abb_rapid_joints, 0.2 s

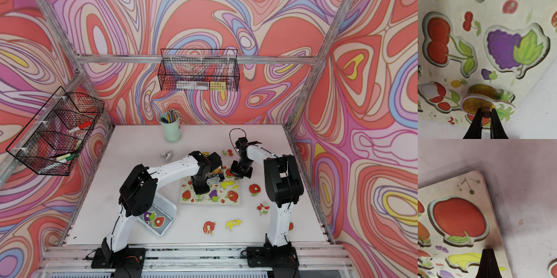R joints 13 115 78 -53 -11 32, 349 -197 23, -4 19 -98, -34 -93 -17, 0. L joints -50 125 101 -67 -2 24, 270 -9 48, 0 4 -100, -96 -26 -2, 11. Camera -127 -48 895, 65 -1 -76, -1 -100 0
T_ROB_R: MoveAbsJ [12.7,114.7,77.7,-52.7,-11.0,31.5], vmax, fine, tool0;
T_ROB_R: g_MoveTo 0.0;
T_ROB_L: MoveAbsJ [-49.9,125.4,101.5,-67.5,-2.2,24.0], vmax, fine, tool0;
T_ROB_L: g_MoveTo 11.2;

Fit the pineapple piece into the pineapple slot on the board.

T_ROB_L: MoveAbsJ [-50.5,126.4,100.4,-65.8,-2.9,23.9], vmax, fine, tool0;
T_ROB_L: g_MoveTo 0.0;
